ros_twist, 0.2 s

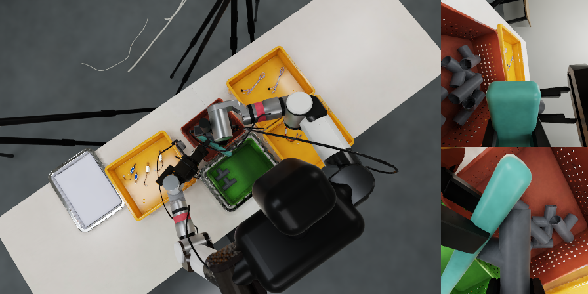R 392 -20 177, 0 0 -100, 86 -50 0, 22. L 397 50 158, 46 -87 -18, -11 -25 96, 28. Camera 244 81 1271, 9 -6 -99, -58 -81 0

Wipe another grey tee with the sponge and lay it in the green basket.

right_twist: {linear: {x: 0.000, y: -0.006, z: -0.002}, angular: {x: -0.02, y: 0.01, z: 0.00}}
right_gripper: {position: 0.000}
left_twist: {linear: {x: -0.076, y: -0.038, z: -0.018}, angular: {x: 0.00, y: 0.00, z: 0.00}}
left_gripper: {position: 0.000}
